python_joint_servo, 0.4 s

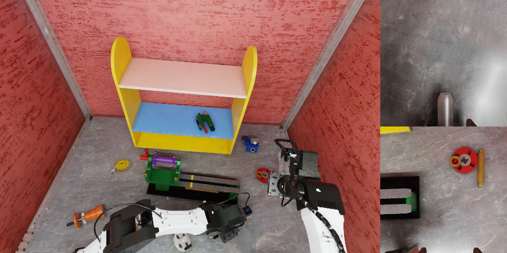R joints -7 62 71 -67 -1 0, 255 -331 255, 52 -6 -85, -11 -99 0, 39. L joints -72 131 94 -24 -2 -9, 173 -212 20, 19 -45 -87, -89 -44 4, 33. Camera -60 -33 882, 66 0 -75, 4 -100 3
right.servo_j([-0.114, 1.088, 1.237, -1.174, -0.009, -0.002])
right.gripper.move(0.039)
left.servo_j([-1.258, 2.288, 1.644, -0.412, -0.040, -0.150])
left.gripper.move(0.033)

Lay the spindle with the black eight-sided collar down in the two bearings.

left.servo_j([-1.263, 2.322, 1.686, -0.406, -0.061, -0.143])
left.gripper.move(0.032)
